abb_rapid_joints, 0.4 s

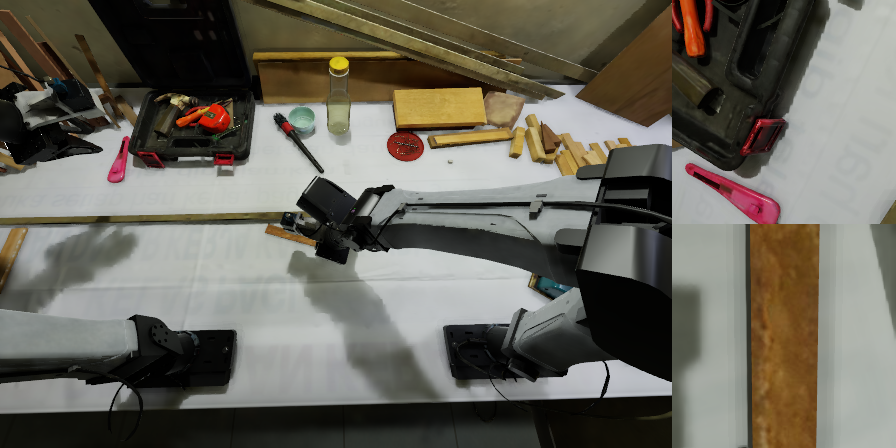R joints 55 112 64 -24 -5 -18, 218 30 12, 11 30 -95, 96 -29 2, 23. L joints 30 99 90 -61 20 96, 369 459 204, 45 -13 -88, -84 -38 -38, 35. Camera 63 10 539, 36 -1 -93, -2 -100 0
T_ROB_R: MoveAbsJ [55.1,112.1,63.8,-23.7,-4.8,-17.5], vmax, fine, tool0;
T_ROB_R: g_MoveTo 23.3;
T_ROB_L: MoveAbsJ [30.4,99.0,89.8,-60.6,20.2,95.7], vmax, fine, tool0;
T_ROB_L: g_MoveTo 35.3;

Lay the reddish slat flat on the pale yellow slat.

T_ROB_R: MoveAbsJ [55.4,111.6,63.3,-23.7,-5.5,-17.1], vmax, fine, tool0;
T_ROB_R: g_MoveTo 11.1;
T_ROB_L: g_MoveTo 36.0;
